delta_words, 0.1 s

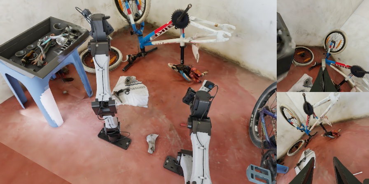R 270 655 627, 14 21 97, 88 42 -21, 45. L -186 427 869, -15 10 98, 81 -56 18, 4. Camera 983, 0 72 69, 100 1 0

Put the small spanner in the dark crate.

R right 17 up 2 near 14 tipnear 2 cw 4 tipright 2 open 1 L left 28 up 24 near 4 tipaway 3 ccw 5 tipright 2 close 4
